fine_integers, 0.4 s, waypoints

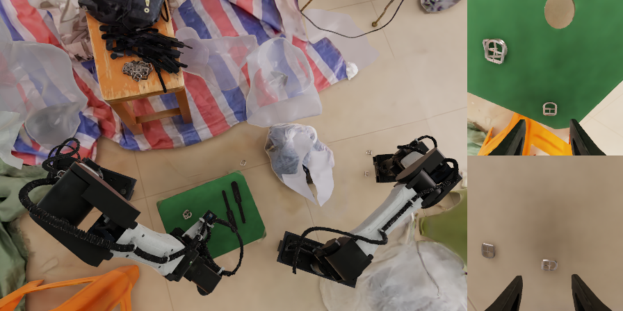R 387 -562 56, 7 -10 -99, -92 -39 -2, 50. L -83 27 326, 4 -1 -100, -32 -95 0, 45. Camera -4 4 1239, 22 -2 -98, 32 -94 9
38736,-56192,5577,25738,-17135,1735,5020,-8307,2696,32555,30936,-5103,584,4477

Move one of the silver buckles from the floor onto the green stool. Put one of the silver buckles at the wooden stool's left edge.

37453,-55836,3556,25231,-18089,632,4880,-9262,2657,31613,31096,-5141,108,4452
